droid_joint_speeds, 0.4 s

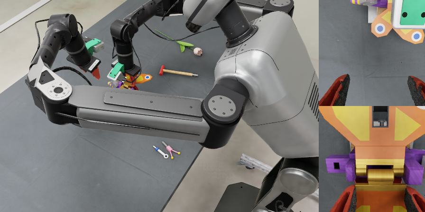R joints 35 171 -87 -6 -88 -1, 437 -14 151, -2 3 -100, 100 -8 -2, 43. L joints -49 152 -86 -13 77 30, 488 129 276, 0 -27 -96, -100 8 -3, 53. Camera -115 694 983, 34 -58 -74, -86 -50 0

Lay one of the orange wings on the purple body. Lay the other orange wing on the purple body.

[-0.02, -0.01, 0.00, -0.02, 0.00, -0.01, 1.00, 0.00, 0.00, 0.00, 0.00, 0.00, 0.00, 0.44]
